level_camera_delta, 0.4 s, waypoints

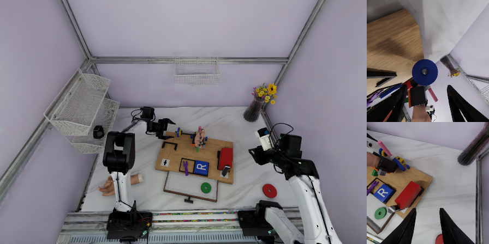R 347 665 379, -24 70 67, 94 0 33, 41. L -55 778 572, 80 56 24, 14 -56 82, 75. Camera 883, 1 77 63, 100 -1 0

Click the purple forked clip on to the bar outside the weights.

R500500500500500500501 L485490446523526516501
